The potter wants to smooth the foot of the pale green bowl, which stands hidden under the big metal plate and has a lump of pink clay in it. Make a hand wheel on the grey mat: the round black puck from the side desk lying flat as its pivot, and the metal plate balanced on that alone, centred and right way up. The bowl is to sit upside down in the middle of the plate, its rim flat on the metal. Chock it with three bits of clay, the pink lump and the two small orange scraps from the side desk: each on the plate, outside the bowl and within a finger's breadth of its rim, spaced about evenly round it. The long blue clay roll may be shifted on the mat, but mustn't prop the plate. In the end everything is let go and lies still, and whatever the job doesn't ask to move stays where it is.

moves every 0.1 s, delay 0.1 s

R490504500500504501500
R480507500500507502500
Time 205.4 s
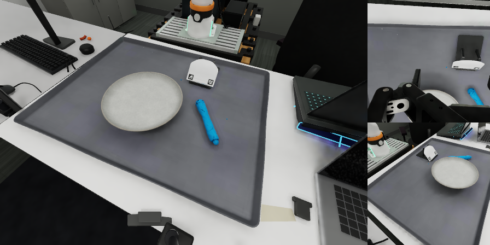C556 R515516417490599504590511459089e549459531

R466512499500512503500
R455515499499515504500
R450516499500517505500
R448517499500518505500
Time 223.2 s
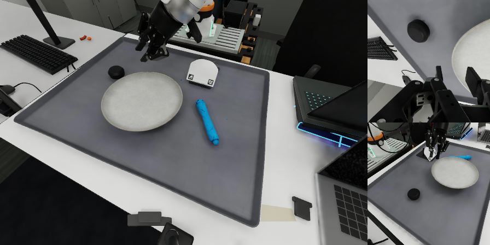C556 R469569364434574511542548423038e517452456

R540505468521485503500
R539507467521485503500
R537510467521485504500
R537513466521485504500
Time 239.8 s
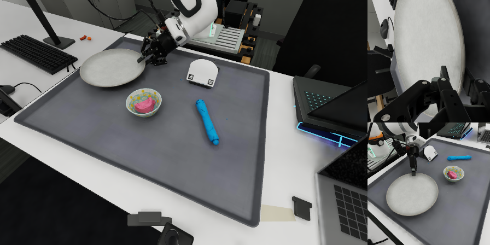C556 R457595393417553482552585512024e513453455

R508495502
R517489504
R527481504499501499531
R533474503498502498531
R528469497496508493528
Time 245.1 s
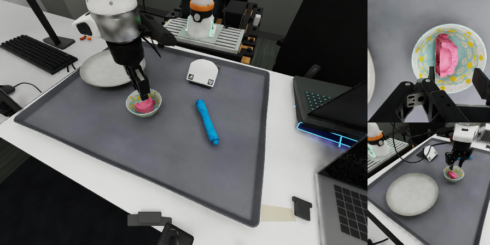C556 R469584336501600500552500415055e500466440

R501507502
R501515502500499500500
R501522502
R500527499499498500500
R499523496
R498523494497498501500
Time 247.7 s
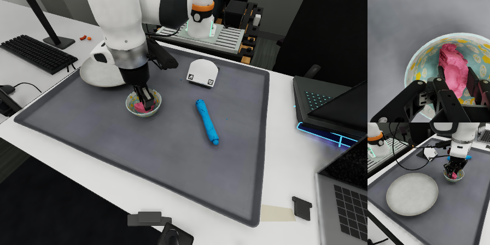C556 R470599336500600500555500417030e498472435

R500499500500500499473
R500499500500500499473
R500499500500500499473
hold
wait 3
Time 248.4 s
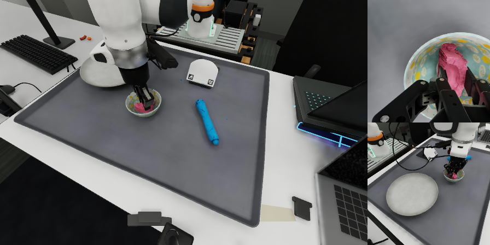C556 R470599336500600500556500417028e498472435

hold
hold
hold
hold
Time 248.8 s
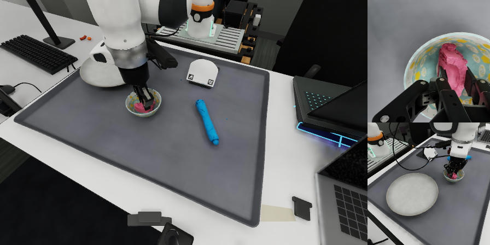C556 R470599336500600500556500417028e498471435

R500489501
R500479501
R500467501
R501458503
R497453508501507501490
R493453513501513501490
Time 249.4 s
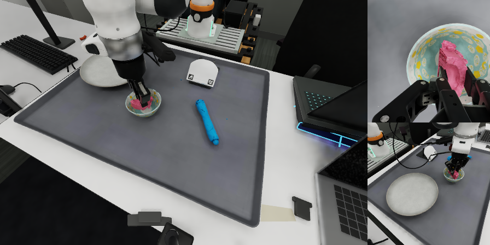C556 R468592335500600499555499417028e499469437

R487457519500520502490
R481462523500525503490
R478467528500528503490
R478471531500529503490
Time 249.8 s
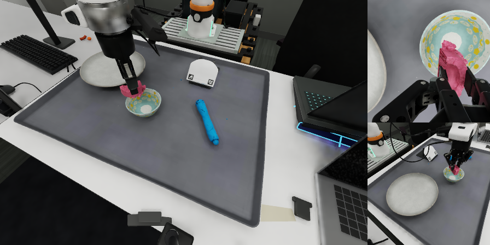C556 R463579337499600498541498409027e501464442

R478475533499530502490
R478477533499530502490
R477481534499530502490
R476483534499530503490
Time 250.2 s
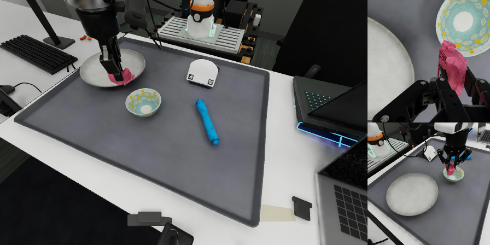C556 R453573344496600497515497401027e502460447

R476487534498530502490
R476489533498530502490
R475493532497530502490
R474495531496530503490
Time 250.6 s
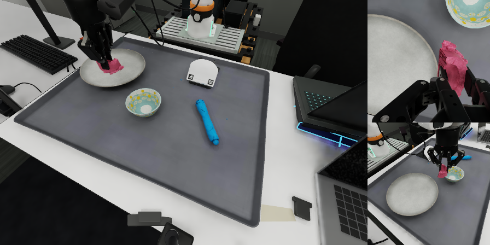C556 R443569353493600497487496401027e503458451

R473499530495530503490
R473502529494530503490
R474505528494530503490
R474507528494530503490
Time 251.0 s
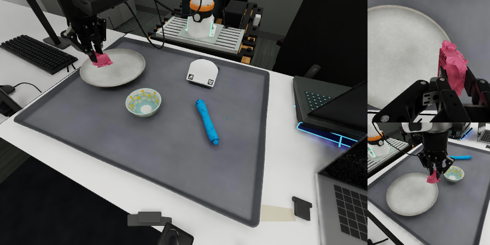C556 R433569361490599496460493409027e502456453

R475510527494530502490
R476512526494530502490
R476516524493529502490
R476519522493529503490
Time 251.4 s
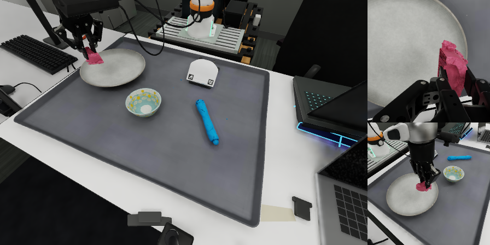C556 R423573369487599495436488424027e500456455

R477524520493529502490
R477528519493529502490
R480531515493527502490
R484531512494523502490
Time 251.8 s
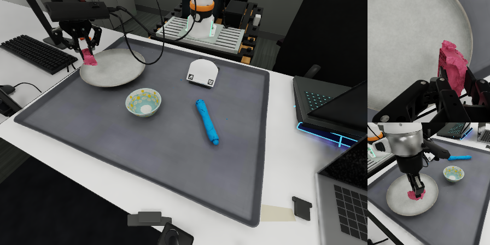C556 R415579376484599494419483444027e498457454

R491523507495517501490
R496520502496512501490
R499518499497508501490
R500517499497506501490
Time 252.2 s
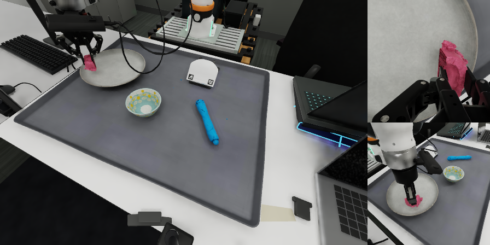C556 R412586379483598493412481457027e495460452

R501516499498505501490
R501514499498504501490
R501512499498504501490
R501511498498504501490
